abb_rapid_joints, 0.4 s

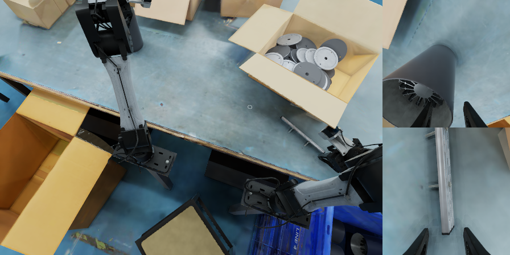R joints -47 91 46 -47 -25 -108, 209 -349 27, 28 32 -90, 85 -52 8, 45. L joints 30 135 141 -88 -1 80, 412 469 155, 11 9 -99, -76 -64 -14, 41. Camera -127 4 703, 37 14 -92, 34 -94 -1
T_ROB_R: MoveAbsJ [-47.3,91.0,45.6,-47.3,-25.1,-107.7], vmax, fine, tool0;
T_ROB_R: g_MoveTo 45.1;
T_ROB_L: MoveAbsJ [29.7,134.7,140.8,-88.1,-1.2,79.6], vmax, fine, tool0;
T_ROB_L: g_MoveTo 40.7;

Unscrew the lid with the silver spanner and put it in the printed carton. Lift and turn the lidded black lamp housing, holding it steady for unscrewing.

T_ROB_R: MoveAbsJ [-44.2,91.5,44.9,-45.1,-24.7,-106.5], vmax, fine, tool0;
T_ROB_R: g_MoveTo 44.2;
T_ROB_L: MoveAbsJ [30.0,136.9,142.8,-90.2,-0.9,79.8], vmax, fine, tool0;
T_ROB_L: g_MoveTo 39.9;
